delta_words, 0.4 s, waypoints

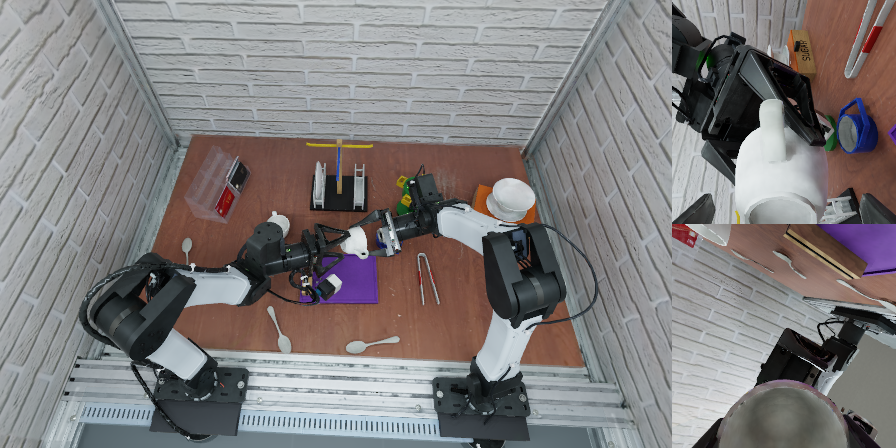R 48 774 450, -95 28 -15, 26 44 -86, 64. L 5 768 432, 92 19 34, -15 98 -12, 83. Camera 932, -1 84 54, 100 1 0

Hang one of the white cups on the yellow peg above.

R close 4 L right 21 away 13 tipaway 0 open 1
